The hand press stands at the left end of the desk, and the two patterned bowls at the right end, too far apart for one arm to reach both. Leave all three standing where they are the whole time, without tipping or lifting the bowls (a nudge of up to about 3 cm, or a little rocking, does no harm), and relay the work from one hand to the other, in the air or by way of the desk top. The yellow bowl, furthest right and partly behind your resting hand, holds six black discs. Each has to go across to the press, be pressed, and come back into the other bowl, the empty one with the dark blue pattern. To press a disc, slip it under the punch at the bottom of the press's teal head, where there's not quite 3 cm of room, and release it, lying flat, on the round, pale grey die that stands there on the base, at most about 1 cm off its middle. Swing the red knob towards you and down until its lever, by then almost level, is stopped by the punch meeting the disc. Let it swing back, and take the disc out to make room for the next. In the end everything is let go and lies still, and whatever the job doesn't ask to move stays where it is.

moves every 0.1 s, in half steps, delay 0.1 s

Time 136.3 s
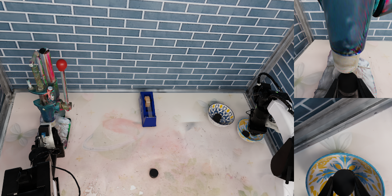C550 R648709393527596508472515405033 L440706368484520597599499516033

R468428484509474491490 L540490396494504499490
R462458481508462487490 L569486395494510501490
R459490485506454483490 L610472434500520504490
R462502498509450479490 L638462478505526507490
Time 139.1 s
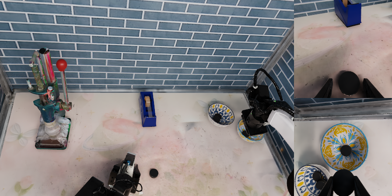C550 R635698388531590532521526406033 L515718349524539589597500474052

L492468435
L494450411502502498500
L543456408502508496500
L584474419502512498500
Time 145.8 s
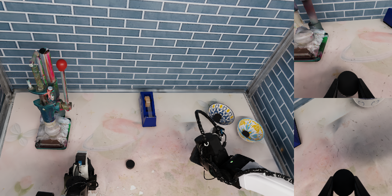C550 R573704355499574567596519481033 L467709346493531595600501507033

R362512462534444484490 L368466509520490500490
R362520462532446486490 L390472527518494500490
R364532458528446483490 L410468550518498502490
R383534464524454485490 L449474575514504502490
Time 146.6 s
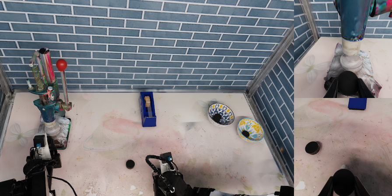C550 R539716339472565570594504534033 L438705361483520596598499518033

R486542513512500501490 L506506515
R489522511510500503490 L507502505
R488508513509502505490 L505500505
R491500511509502505518 L505498505
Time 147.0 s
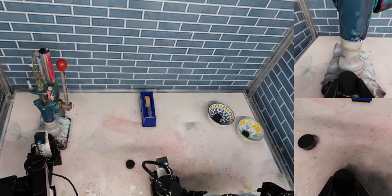C550 R539721340472565571594503535033 L439706363483522596598499517033

R493500511508502503518 L505496505
R495504509508502501513 L506496503
R497506508506502501500 L504496502
R497508506
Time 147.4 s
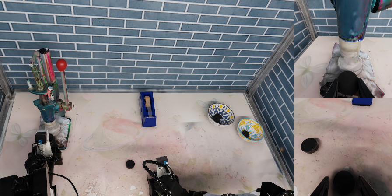C550 R538720341471562572594504534050 L439706363484522596599499517033

R498504502
hold
hold
R502488496
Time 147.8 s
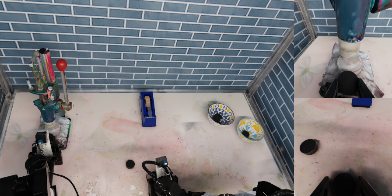C550 R538721341471561574594504534050 L439706363484522596599499517033

R505476493
R499448490495496495500
R495420487491494493500
R472418501479486489500
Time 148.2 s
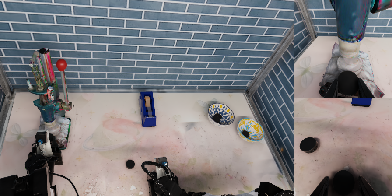C550 R539718340473563572594501534050 L439706363484522596599499517033

R448434510466476484500
R444468510456472477500
R459500503449470468500
R475530493448470462505
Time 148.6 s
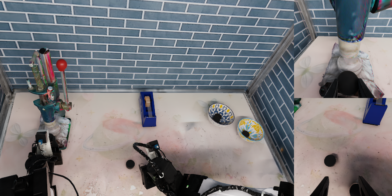C550 R526704346468571563590503543050 L439706363484522596599499517033

R482536484446470461505
R484526482450472466500
R484512484453474472500
R488512484459476475500
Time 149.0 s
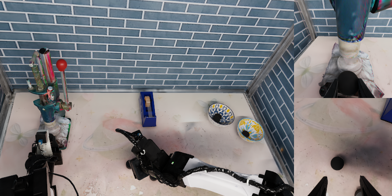C550 R519707348473585545584499554054 L439706363484522596599499517033

R494516483462480477500
R504530484470486482500
R508540485475490487500
R514530486481494492500
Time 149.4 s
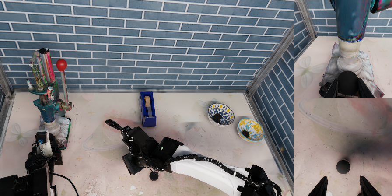C550 R517710348477591533580498560054 L439706363484522596599499517033

R509514489484496496500
R505498493490498499500
R501492494492498501500
R501492494492500501500
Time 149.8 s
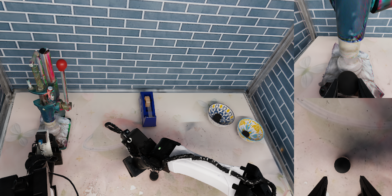C550 R518713347479593531579498561054 L439706363484522596599499517033

R501492494492500501500
R502494496492500501500
R504500496494500499500
R506504497
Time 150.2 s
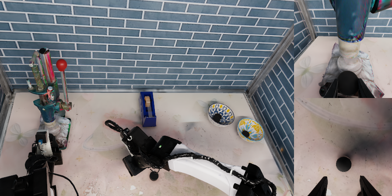C550 R517711347478593528579500561054 L439706363484522596599499517033

R502506496
hold
hold
hold
